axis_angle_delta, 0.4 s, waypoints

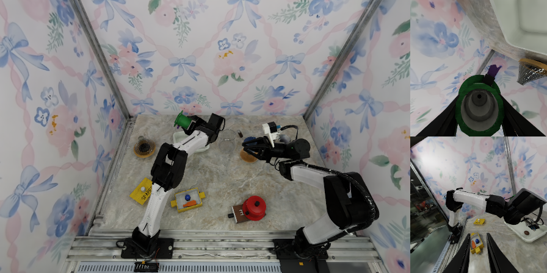R 308 -82 284, 5 99 10, 94 -1 -35, 28. L 542 176 168, 66 72 -23, -70 47 -54, 58. Camera -120 83 879, 63 0 -78, 0 -100 1

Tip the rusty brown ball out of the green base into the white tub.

right position: 0.0 0.0 0.0; rotation: -0.15 0.96 0.22 0.1; gripper: 2.7
left position: -0.7 0.1 -0.2; rotation: 0.89 -0.03 0.46 13.3; gripper: 1.8
